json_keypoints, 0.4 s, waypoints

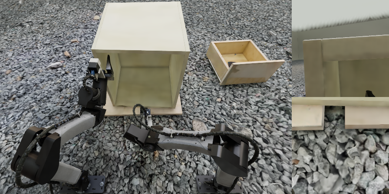R 241 18 79, 67 4 -74, 2 -100 -4, 92. L 427 197 378, 89 -5 46, -2 -100 -6, 51. Camera -84 7 828, 57 1 -82, 0 -100 -2
{"right": {"points": [160.8, 12.6, 168.8, 239.9, 73.9, 81.9, 241.6, -38.4, 77.0]}, "left": {"points": [320.3, 202.6, 323.1, 426.0, 161.5, 375.9, 427.7, 232.2, 379.9]}}

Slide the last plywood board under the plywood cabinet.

{"right": {"points": [160.4, 12.6, 168.9, 238.9, 73.8, 81.4, 241.1, -39.0, 77.3]}, "left": {"points": [283.4, 207.4, 327.2, 386.5, 163.6, 388.3, 387.3, 250.2, 387.5]}}
